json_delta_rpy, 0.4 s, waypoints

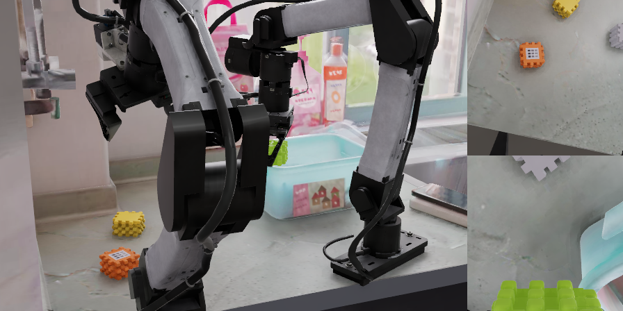R 232 -198 149, 2 4 -100, 57 -82 -2, 54. L 133 172 304, 56 -25 -79, -15 -97 20, 92. Camera -646 738 558, 69 -66 -30, -69 -72 0

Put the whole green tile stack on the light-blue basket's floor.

{"right": {"position": {"x": 47.0, "y": -158.5, "z": 25.4}, "rotation": {"roll": -0.4, "pitch": -2.0, "yaw": 29.1}, "grip": 0.48}, "left": {"position": {"x": -0.1, "y": -0.3, "z": -0.1}}}
